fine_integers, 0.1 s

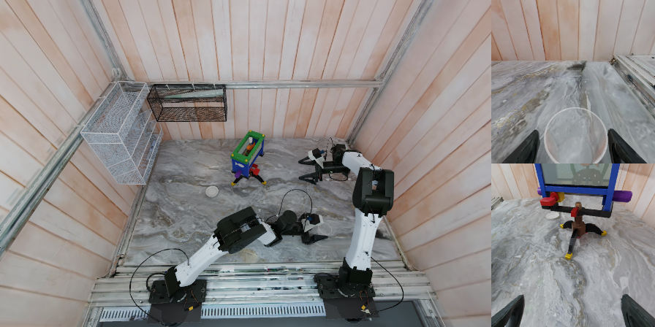R 452 -207 123, 15 94 -30, 99 -17 -3, 92. L 205 -267 34, 1 -99 -12, -100 -1 0, 67. Camera -117 59 880, 63 -1 -78, -2 -100 0
45215,-20735,12327,-15812,-13024,-11242,9172,20534,-26726,3419,13071,-12934,11501,6653

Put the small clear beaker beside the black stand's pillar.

45214,-20725,12301,-15821,-13014,-11215,9220,20425,-26942,3440,13089,-12921,11517,6554
